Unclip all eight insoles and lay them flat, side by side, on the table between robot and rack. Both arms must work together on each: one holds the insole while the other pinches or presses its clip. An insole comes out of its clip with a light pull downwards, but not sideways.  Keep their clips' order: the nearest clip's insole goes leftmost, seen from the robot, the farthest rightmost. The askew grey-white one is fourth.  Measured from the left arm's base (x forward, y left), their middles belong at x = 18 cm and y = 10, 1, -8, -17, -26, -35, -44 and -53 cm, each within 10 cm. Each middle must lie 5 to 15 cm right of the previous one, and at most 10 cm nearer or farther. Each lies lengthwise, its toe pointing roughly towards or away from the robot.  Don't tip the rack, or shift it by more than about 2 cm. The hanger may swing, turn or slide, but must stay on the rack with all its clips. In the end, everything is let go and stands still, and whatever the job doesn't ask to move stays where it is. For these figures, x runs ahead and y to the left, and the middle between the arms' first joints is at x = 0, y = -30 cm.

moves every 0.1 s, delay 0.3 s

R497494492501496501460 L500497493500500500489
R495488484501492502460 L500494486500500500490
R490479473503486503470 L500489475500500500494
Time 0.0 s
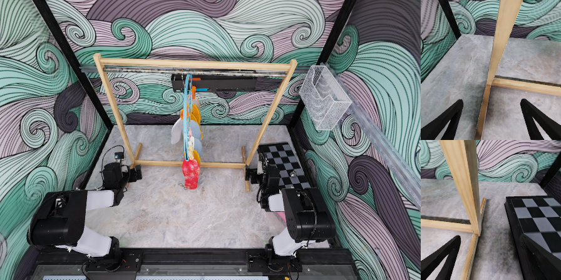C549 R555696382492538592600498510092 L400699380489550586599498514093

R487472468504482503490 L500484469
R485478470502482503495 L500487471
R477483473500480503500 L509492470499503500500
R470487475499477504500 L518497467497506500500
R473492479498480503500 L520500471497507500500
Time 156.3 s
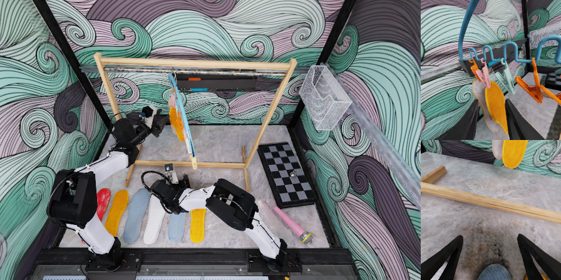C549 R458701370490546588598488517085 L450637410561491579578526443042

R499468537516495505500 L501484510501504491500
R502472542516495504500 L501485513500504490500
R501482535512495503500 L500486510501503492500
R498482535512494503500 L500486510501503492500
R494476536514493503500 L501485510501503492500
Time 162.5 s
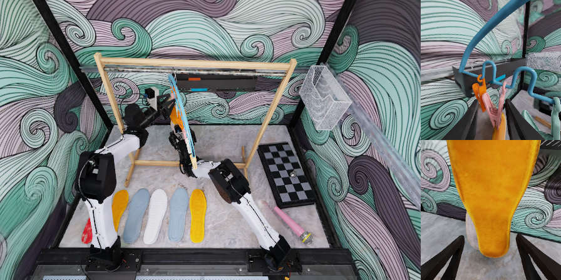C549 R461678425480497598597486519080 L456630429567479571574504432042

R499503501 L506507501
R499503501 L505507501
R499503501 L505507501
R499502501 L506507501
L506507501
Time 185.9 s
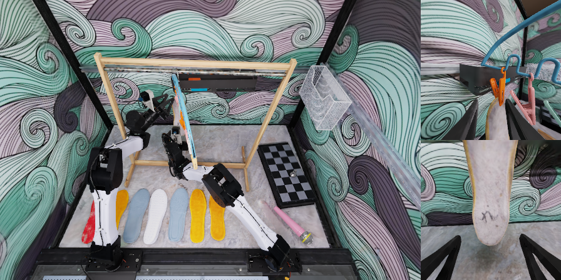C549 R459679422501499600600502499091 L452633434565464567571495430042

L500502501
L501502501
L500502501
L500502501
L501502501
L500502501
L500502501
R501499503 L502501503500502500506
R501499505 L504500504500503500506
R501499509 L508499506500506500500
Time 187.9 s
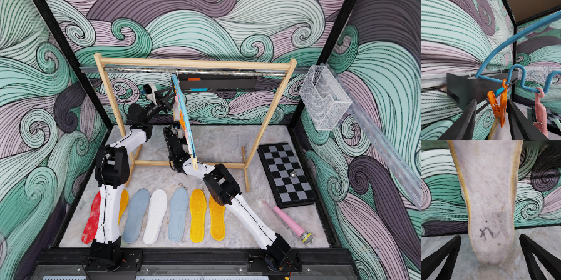C549 R459677431504495600600507497091 L457628439574461555559498419047

R501508506 L513507503495507501500
R501508505 L512508504495506501500
R502508503 L512509505495505501500
R501507502 L510511506494503501500
R501507502 L509512506494502501500
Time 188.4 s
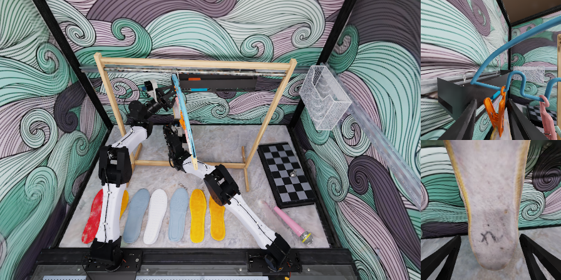C549 R459677433504496600600507496091 L459626439578461549553499415047

R500507501 L507513506494501500500
R500506501 L506513506494501500500
R500506501 L506513506494501500500
R500506501 L506513506494501500500
R501506501 L506513506494501500500
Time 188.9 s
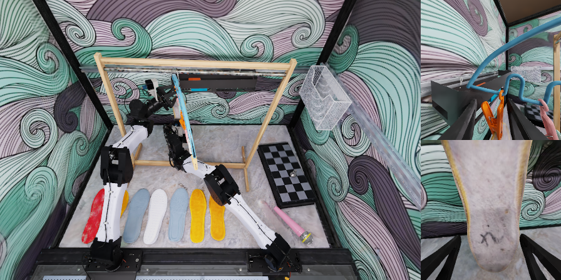C549 R459677434504497600600506496091 L461625439580461546550500413047

R500506501 L506513506494500500500
R500506501 L506513506495500500500
R501505501 L506513506495500500500
R501505501 L506513506495500500500
R500504501 L506513506495500500500
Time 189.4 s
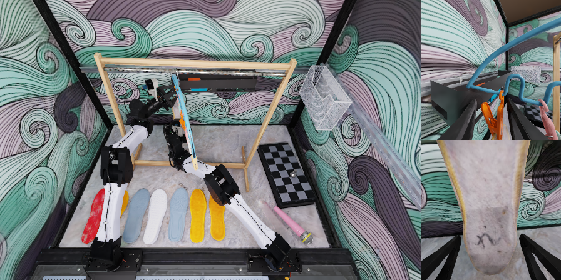C549 R459677434504497600600506496091 L461625439580461546550499413047

R500504501 L506513506495500500500
R500504501 L505512506495500500500
R501504501 L502510506496500500500
R501503501 L499506506497499500500
R501503501 L497504505497499500500
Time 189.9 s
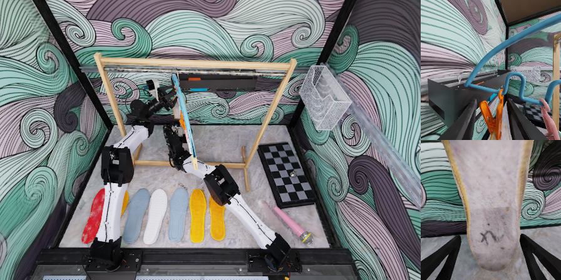C549 R459678434504497600600506496091 L462626439580462546549498413048

R501503501 L497504505497499500500
R501503501 L497504505497498500500
R501503501 L498504505497499500500
R500502501 L498504505497499500500
L497504505497499500500
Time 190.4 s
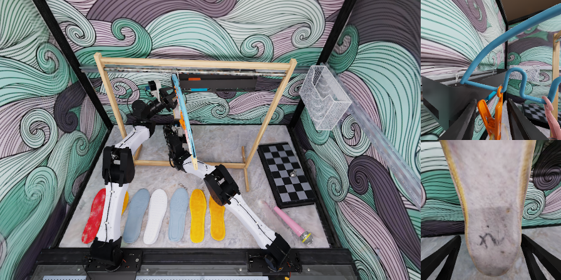C549 R459678434504497600600506496091 L463627439581463545548498412048

L497504505497498500500
L497504505497498500500
L497504505497499500500
L497504505497499500500
L497504505497499500500
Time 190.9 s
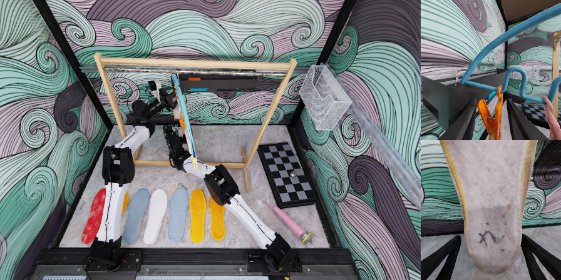C549 R460679434505498600600505496091 L463627439581463545548498412048

L498504505497499500500
L498504505497499500500
R500500500501500500495 L498503504
R500500500501500500495 L498503504
R500500500500500500494 L498503504
R500499500501500501494 L498503504
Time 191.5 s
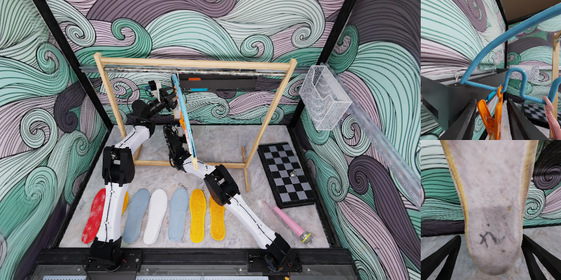C549 R460679434505498600600505496090 L464627439581463545548498412048

R500498500501500501494 L498503504
R500498500501500501494 L498503504
R500498500501500500494 L498503504
R500499500501500500494 L498503504
R500499499501500500494 L498503504
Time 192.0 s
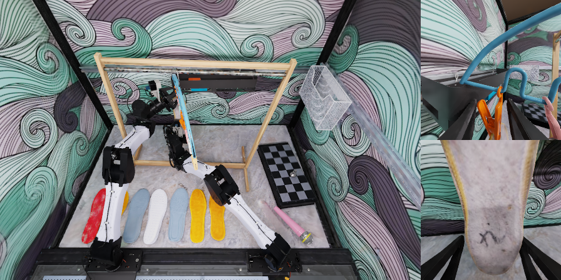C549 R459679434505498600600505496080 L464627439581463545548498412048

R500499500501500501494 L498503504
R500499500501500501495 L498503504
R500498499501500501495 L498503504
R500498500501500500507 L498503504
R500499500 L498503504
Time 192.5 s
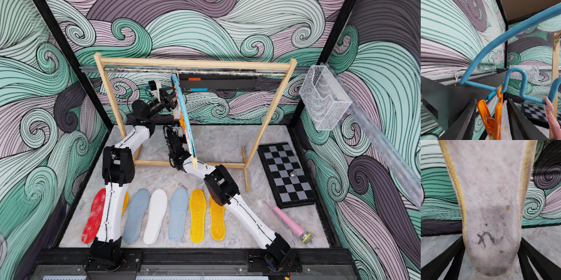C549 R459679434505498600600505496074 L464627439581463545548498412048

R500498499 L498503504
R500498499 L498503504
R500499499 L498503504
R501499500 L498503504
R500498499 L498503504
R500499499 L498503504
R500499499 L498503504
R500499499 L499503502498498500495
L500502501498498500495
L500502500498498500494
